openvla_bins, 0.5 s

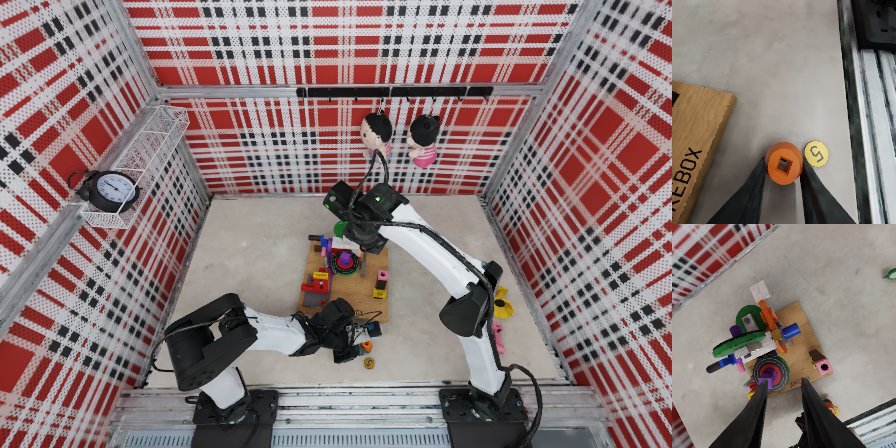R 84 38 780, 13 22 97, 84 49 -22, 36. L 75 338 823, 68 42 60, 9 76 -64, 36. Camera 880, 0 -64 -77

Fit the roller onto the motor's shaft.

137 137 120 125 131 125 100 128 121 119 127 128 129 0
